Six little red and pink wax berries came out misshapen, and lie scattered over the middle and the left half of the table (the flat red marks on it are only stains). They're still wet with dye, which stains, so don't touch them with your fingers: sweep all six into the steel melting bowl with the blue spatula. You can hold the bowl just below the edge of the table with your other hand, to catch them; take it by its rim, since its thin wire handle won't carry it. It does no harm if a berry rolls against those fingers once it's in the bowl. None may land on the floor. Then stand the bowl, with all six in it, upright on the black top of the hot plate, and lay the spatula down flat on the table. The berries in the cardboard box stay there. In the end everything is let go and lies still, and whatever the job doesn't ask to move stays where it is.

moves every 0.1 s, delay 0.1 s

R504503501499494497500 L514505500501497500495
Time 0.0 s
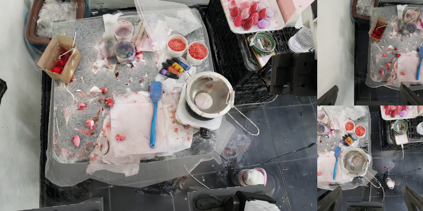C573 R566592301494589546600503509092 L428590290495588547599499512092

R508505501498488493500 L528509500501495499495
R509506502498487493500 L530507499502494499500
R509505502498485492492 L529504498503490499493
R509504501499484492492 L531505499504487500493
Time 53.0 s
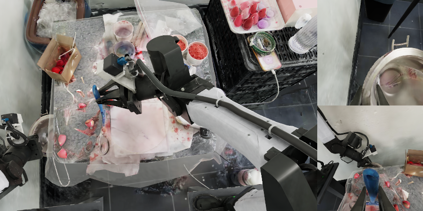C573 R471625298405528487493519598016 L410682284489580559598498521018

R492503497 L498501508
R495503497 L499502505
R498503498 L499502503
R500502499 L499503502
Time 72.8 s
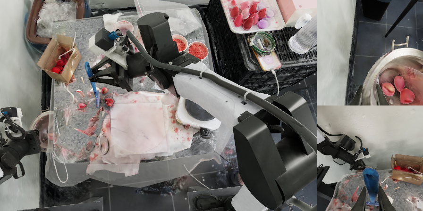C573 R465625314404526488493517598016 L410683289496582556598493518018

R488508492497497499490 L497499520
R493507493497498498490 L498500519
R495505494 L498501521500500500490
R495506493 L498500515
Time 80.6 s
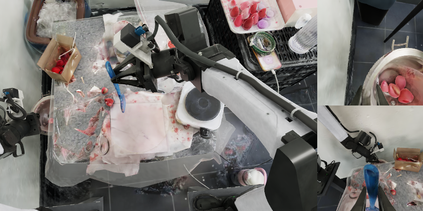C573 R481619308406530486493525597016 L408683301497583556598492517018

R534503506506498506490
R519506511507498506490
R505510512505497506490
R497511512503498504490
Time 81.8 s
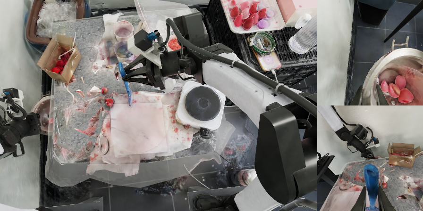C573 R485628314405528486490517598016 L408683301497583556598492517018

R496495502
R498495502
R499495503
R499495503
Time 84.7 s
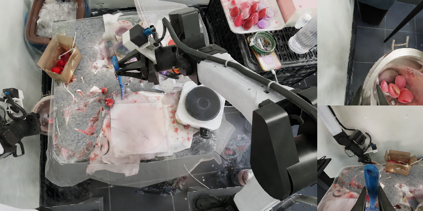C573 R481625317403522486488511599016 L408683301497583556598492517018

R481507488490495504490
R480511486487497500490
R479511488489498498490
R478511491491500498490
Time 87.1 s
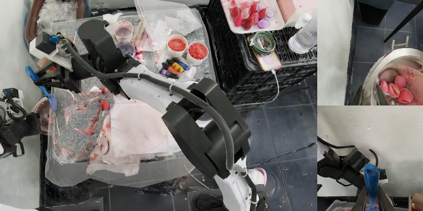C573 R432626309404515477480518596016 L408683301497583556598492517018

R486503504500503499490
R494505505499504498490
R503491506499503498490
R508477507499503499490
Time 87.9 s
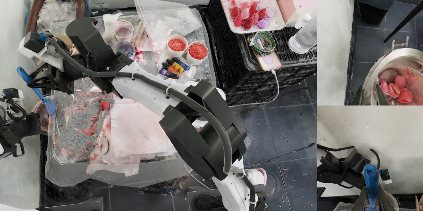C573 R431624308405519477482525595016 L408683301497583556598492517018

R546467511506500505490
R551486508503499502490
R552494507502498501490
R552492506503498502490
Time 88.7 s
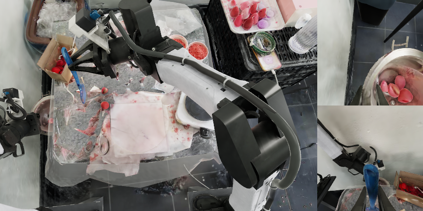C573 R460617316404518477482526595016 L408683301497583556598492517018

R551488502507496505490
R552489502508496505490
R551489502509496506490
R542492510514497508490
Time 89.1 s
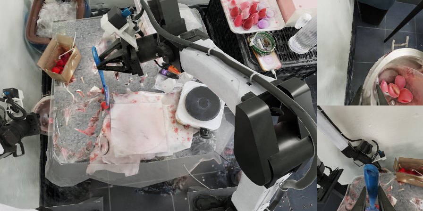C573 R474620317405519474482534592016 L408683301497583556598492517018

R532496516517497510490
R522504515515497508490
R509514515511498507490 L499500507501501500490
R500513515510499506490 L499500512
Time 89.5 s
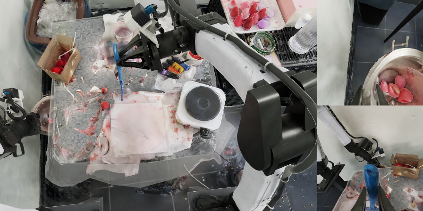C573 R483621321405517474478525594016 L408683301497583556598492517018

R496509512506499504490 L498500515502502499490
R497506508 L499500513
R496505506 L499501511
R495503503 L500501511500501498490
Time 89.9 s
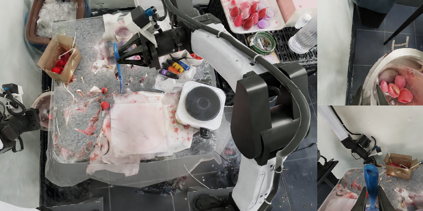C573 R481624325405517475478518596016 L407683306497582558599492515018

R494503500 L501501511
R494506497495500501490 L501501510501501498490
R494510496494500500490 L501501509
R496513494491500498490 L501502509501501498490
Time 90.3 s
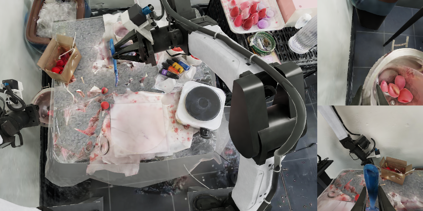C573 R479624327404515476478512597016 L407683308498582558599492514018

R498510494492500498490 L501501507
R500510495494500498490 L501501505
R502510496495500498490 L502501503
R502510496495500499490 L501501502
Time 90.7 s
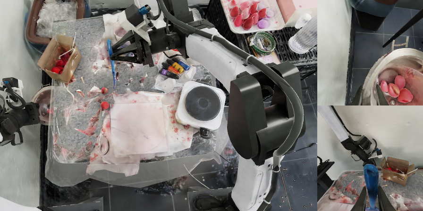C573 R477624326404515475478515596016 L406683310499581559599491514018

R502509496496500499490 L502501502
R502509496496500499490 L501501502
R502509496496500499490 L501501502
R502509496496500499490 L501501502
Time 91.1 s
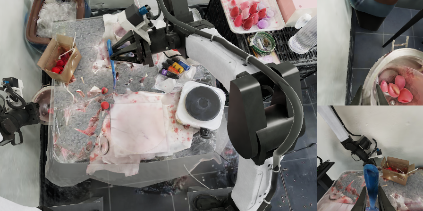C573 R477624326404515475478515596016 L406683310499581559599491514018

R502509495496500499490 L501501501
R502510495496500499490 L502501501
R502509495496499499490
R502508496496499499490
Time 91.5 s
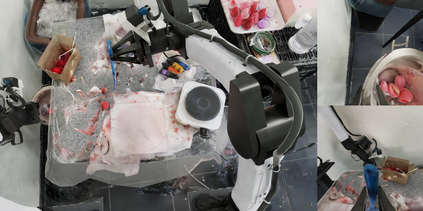C573 R477625326404515475478517596016 L407683310500581559599491514018

R502507497
R501504498
R501502498
R501502498
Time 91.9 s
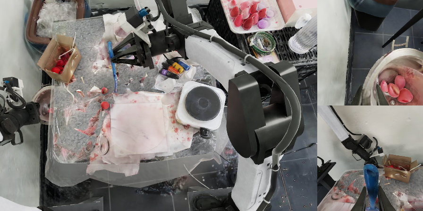C573 R478626326404515475478519596016 L407683310500581559599490514018

R501502498
R501502498
R501502498
R501502498
R501502498
R501502498
R501502498
R501502498
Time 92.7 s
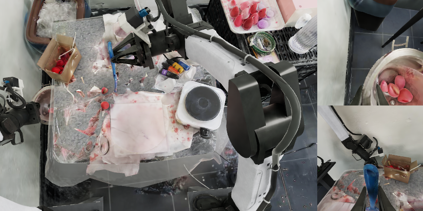C573 R478626326404515475478519596016 L407683310500581559599490514018

R501502498
R495504497
R488506496
R483508493497500499490
R482512491493500497490
R481512493491502496490
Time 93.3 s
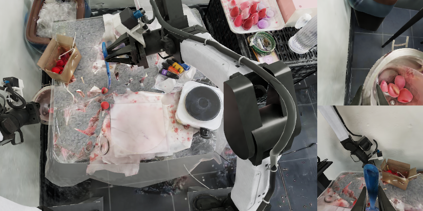C573 R472625325404513474475511596016 L407683310500581559599490514018

R480511495492502496490
R478512495491503495490
R477512495491503495490
R477511496492503495490
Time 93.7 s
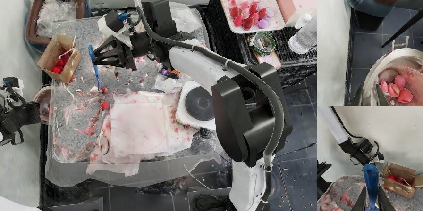C573 R464625323405513473474512596016 L407683310500581559599490514018

R477510497492503495490
R476508500494504496490
R475504502496504497490
R474501502497504498490
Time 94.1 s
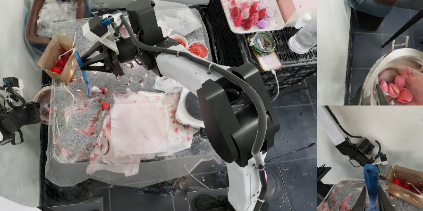C573 R456628320405514472474517595016 L407683310500581559599490514018

R474500502498504498490
R474500502498504498490
R474500503498504498490
R475499504499504498490
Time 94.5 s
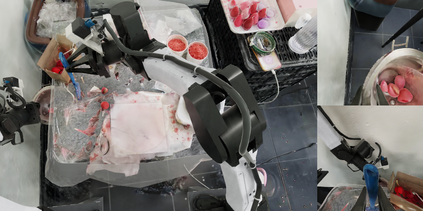C573 R449628319405514472474518595016 L407683310500581559599490514018

R476499504499504499490
R477499503499504499490
R477500503498504499490
R476500503499504499490
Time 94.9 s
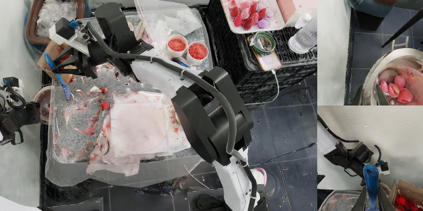C573 R440628318405515472474518595016 L407683310500581559599490514018

R476499503499504499490
R476499504499504499490
R476499504499504499490
R477500504499504499490
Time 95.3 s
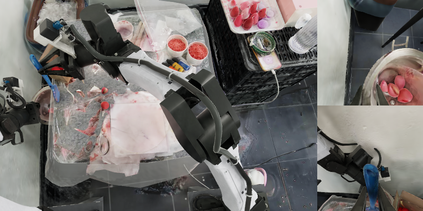C573 R433627317405514472474518595016 L407683310500581559599490514018

R477501503499504498490
R485502504498504498490
R492501505499504499490
R502487507499504499490
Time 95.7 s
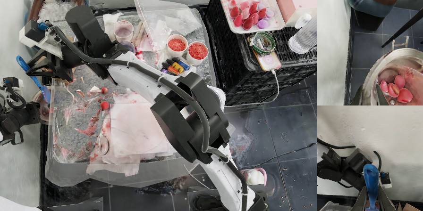C573 R427627316405515472474518595016 L407683310500581559599490514018

R508472509499504499490
R517460508500504500490
R525445506503503503490
R531437505505503504490
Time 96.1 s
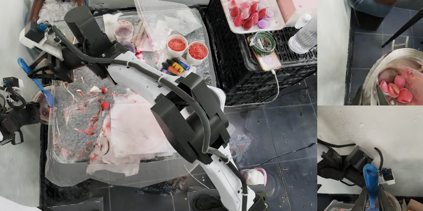C573 R429626315406518471476525594016 L407683310500581559599490514018

R541448502505503504490
R547468498505503504490
R550484494503503502490
R538489496502502502490
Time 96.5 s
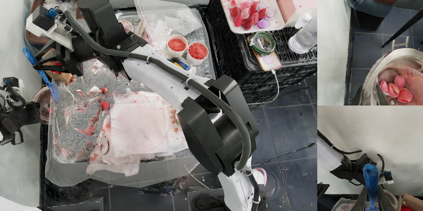C573 R441617314405517474478523595016 L407683310500581559599490514018

R538486496503502502490
R542484494504502503490
R549483492504502503490
R538481495505502503490
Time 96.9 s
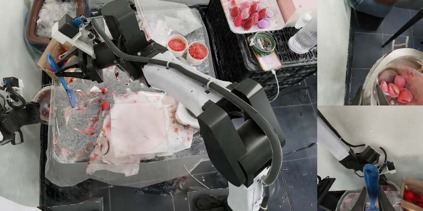C573 R452618311405517475480524595016 L407683310500581559599490514018

R538482494505501503490
R541487491504501503490
R549490489503501503490
R538488493504501503490
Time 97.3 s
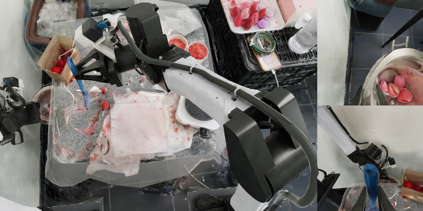C573 R463617309404517477481523595016 L407683310500581559599490514018

R538487492504501503490
R541490489504501502490
R548492488504501502490
R537489492506501503490
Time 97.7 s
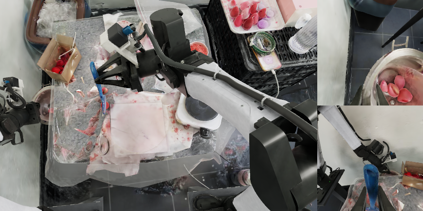C573 R473617307404517478482525595016 L407683310500581559599490514018

R533497498507500504490 L500500494
R532507502505500503490 L501500489500499499490
R531512505505500502490 L501500486
R517513509506500503490 L503500482
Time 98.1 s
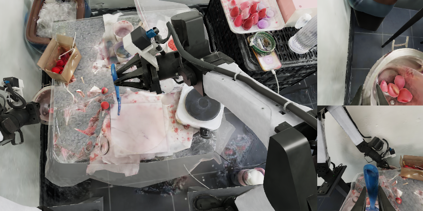C573 R485619307404517479484525595016 L408684309501581558598489513018

R503513512507499504490 L501498481501498500490
R497512512504499503490 L499495483
R497510510 L497492486
R495504508 L497491488502498501490
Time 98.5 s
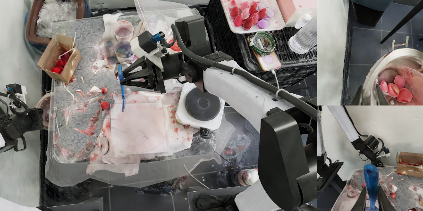C573 R485624310403516479482520596016 L409686305502582557598488515018

R495501506 L497492488
R494500503 L497492488
R493502501 L497493488502499501490
R492504501 L497493489503499502490
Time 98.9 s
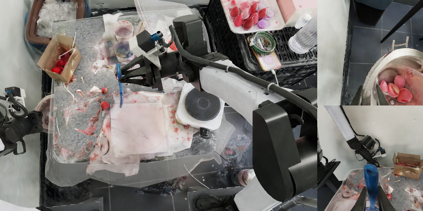C573 R483625312403514479481516597016 L409685302502582557598487516018

R492506501497501499490 L498493489503499502490
R495505501497501498490 L498493491
R498505500496502498490 L498493493
R500504501497502498490 L497492495
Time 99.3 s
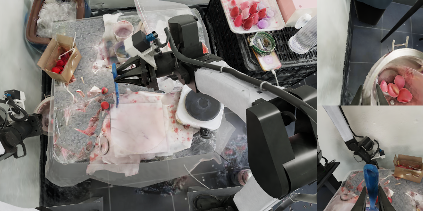C573 R481625312403514478481516597016 L409685301501582557598487516018

R500504501497502498490 L497492495
R501505500497502498490 L497493495
R501504500497502498490 L497493495
R501504500498502498490 L497493494
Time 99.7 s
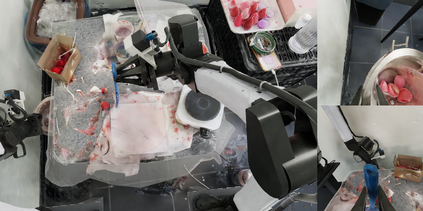C573 R481625312403513479481517597016 L409685301501582557598487516018

R501505500498502498490 L497493494
R501505500498501498490 L497494494
R501504500498501498490 L497494494
R500503500 L497494495
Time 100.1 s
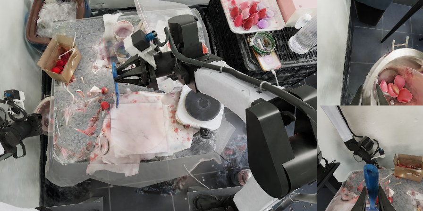C573 R481626312403514479481518596016 L409685301501582558598487516018

R500502501 L497494495
R500502502 L497494495
R500502501 L497494495
R500502502 L497494495
R500502501 L498494496
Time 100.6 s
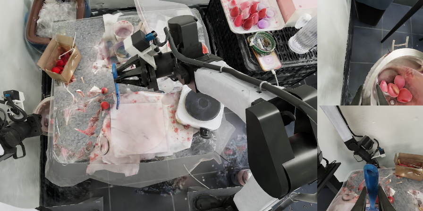C573 R481626312403514478481519596016 L409684300500581558598488517018

R500502501 L499496498
R500502501
R500502501
R500502501
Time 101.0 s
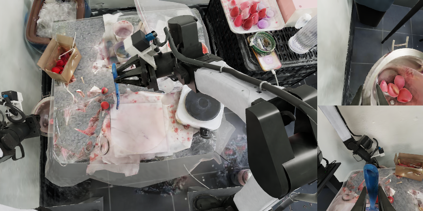C573 R481626312403514478481519596016 L409683300500581559598488516018

R500502502
R500502501
R500502501
R500501501
hold
R500502501
R490503504501501499490
R481505506502502499490
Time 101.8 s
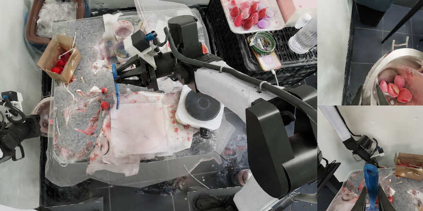C573 R480626312403514479481518597016 L409683300500581559598488516018

R477505505
R480503503498502498490
R483501503497503498490
R483499503498503499490
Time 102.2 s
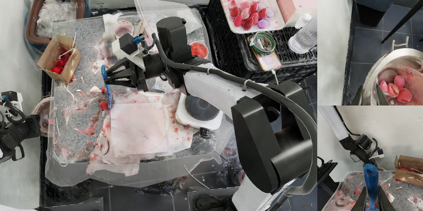C573 R473628312404515478480515597016 L409683300500581559598488516018

R482500502497503499490
R481502501496503499490
R479502501496503498490
R478501500496503498490
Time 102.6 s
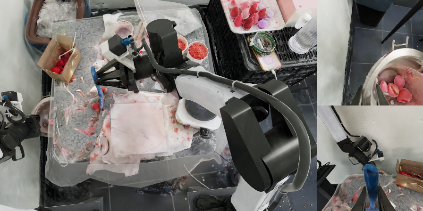C573 R468628311403514478480515597016 L409683300500581559598488516018

R477499501497503499490
R477498502498503499490
R476499503498503498490
R475498503498504499490
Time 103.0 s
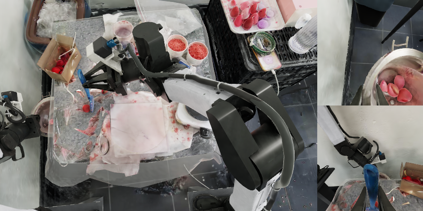C573 R459628309404514477479517596016 L409683300500581559598488516018

R474498503499504499490
R474499503498504499490
R474499504498504499490
R474498504499504499490
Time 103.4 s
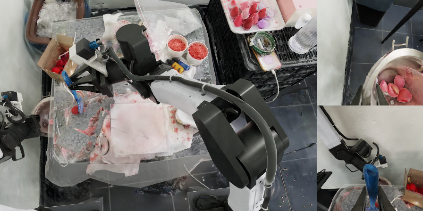C573 R451628308404515477479518596016 L409683300500581559598488516018

R475498505499504500490
R476497505499504500490
R477498505499504499490
R477497504499504499490
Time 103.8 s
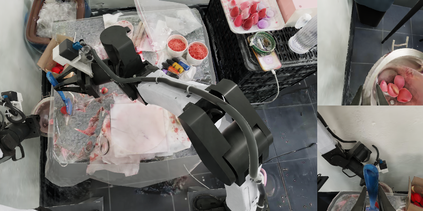C573 R444628307404515477479517596016 L409683300500581559598488516018

R477497504499504500490
R477498503499504500490
R477500504499504499490
R477499504499504499490
